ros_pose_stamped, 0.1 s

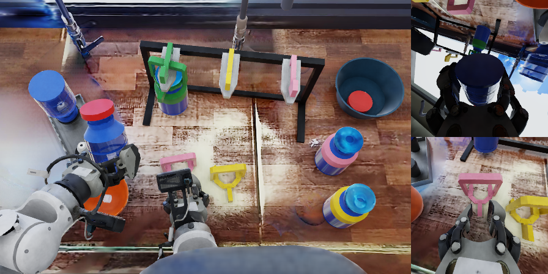R 411 72 27, 85 18 -49, 21 -98 0, 34. L 432 196 182, 77 -42 -49, 28 90 -33, 85. Camera 166 20 893, 38 0 -92, 0 -100 0
right_pose: {position: {x: 0.4109, y: 0.0723, z: 0.0267}, orientation: {x: -0.860, y: -0.091, z: -0.500, w: 0.050}}
right_gripper: {position: 0.0336}
left_pose: {position: {x: 0.4319, y: 0.1958, z: 0.1821}, orientation: {x: 0.048, y: 0.861, z: -0.217, w: 0.457}}
left_gripper: {position: 0.0849}

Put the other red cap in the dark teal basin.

right_pose: {position: {x: 0.3988, y: 0.0704, z: 0.0459}, orientation: {x: -0.862, y: -0.098, z: -0.494, w: 0.058}}
right_gripper: {position: 0.0352}
left_pose: {position: {x: 0.4318, y: 0.1939, z: 0.1840}, orientation: {x: 0.050, y: 0.859, z: -0.220, w: 0.460}}
left_gripper: {position: 0.0747}
